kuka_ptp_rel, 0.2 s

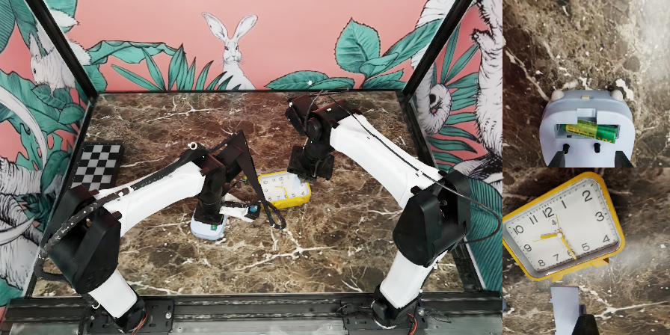R joints 29 104 93 -75 -4 45, 302 -120 145, 2 8 -100, -27 -96 -9, 1. L joints -41 98 71 -62 -1 61, 230 107 81, 0 0 -100, -98 21 0, 36. Camera -83 20 836, 52 -1 -85, -1 -100 0

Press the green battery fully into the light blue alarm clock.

R: GRIP(0.0)
L: PTP_REL {A1 0.14, A2 0.64, A3 -1.55, A4 2.81, A5 -0.24, A6 0.13}
L: GRIP(67.7)
